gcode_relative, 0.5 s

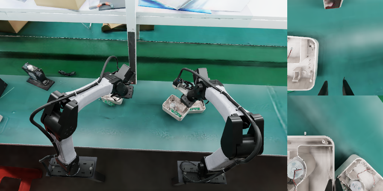R 345 -219 102, 25 30 -92, 77 -64 0, 3. L 373 81 91, 32 -15 -93, -13 -98 11, 18. Camera -100 -19 884, 51 1 -86, 4 -100 1

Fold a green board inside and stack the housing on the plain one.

T1 G91 G1 X30.5 Y-43.2 Z6.6 A0.6 B-0.1 C20.2 S0.0
T2 G91 G1 X9.7 Y9.2 Z-2.0 A1.5 B-2.8 C-2.1 S18.8
